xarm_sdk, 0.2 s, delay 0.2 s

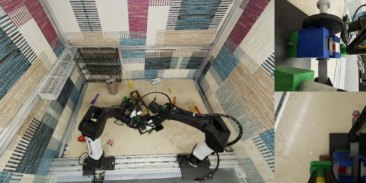R 182 -37 100, -15 35 -92, 91 41 1, 14. L 214 43 67, -35 -81 -47, -53 -24 81, 12. Camera -111 61 889, 62 -2 -78, -3 -100 0
right.set_servo_cartesian([182.3, -36.9, 99.7, 179.5, -22.4, 114.3])
right.set_gripper_position(128)
left.set_servo_cartesian([214.3, 42.9, 66.5, 120.3, -20.3, -34.8])
left.set_gripper_position(108)

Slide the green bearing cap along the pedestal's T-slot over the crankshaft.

right.set_servo_cartesian([188.8, -36.2, 98.8, 179.8, -22.2, 114.0])
right.set_gripper_position(0)
left.set_servo_cartesian([214.2, 42.9, 66.6, 120.3, -20.4, -34.8])
left.set_gripper_position(0)
